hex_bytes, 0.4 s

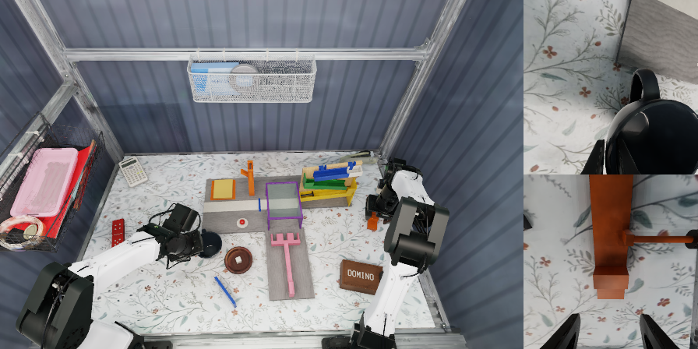R 388 866 504, 0 100 0, 96 0 -27, 52. L -220 855 393, 12 94 33, 94 -21 27, 9. Camera 925, -1 78 63, 100 1 0

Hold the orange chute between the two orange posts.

80080080080080080065EA6D8F87F0811864726FFF
